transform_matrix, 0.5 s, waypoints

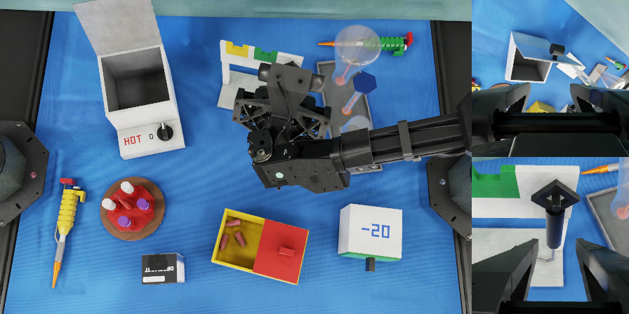R 136 -83 147, 83 -18 -53, -20 -98 2, 28. L 241 256 306, -3 -40 -91, 52 -79 33, 49. Camera -180 4 819, 27 0 -96, 3 -100 1
right matrix: 0.522 -0.202 0.829 0.136 -0.092 -0.979 -0.181 -0.083 0.848 0.018 -0.529 0.147; gripper: 0.028
left matrix: 0.851 0.524 -0.034 0.241 0.468 -0.786 -0.405 0.256 -0.239 0.329 -0.914 0.306; gripper: 0.049

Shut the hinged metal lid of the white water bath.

right matrix: 0.526 -0.198 0.827 0.136 -0.103 -0.980 -0.169 -0.080 0.844 0.003 -0.536 0.152; gripper: 0.029
left matrix: 0.950 0.312 0.014 0.260 0.312 -0.945 -0.097 0.225 -0.017 0.097 -0.995 0.280; gripper: 0.050
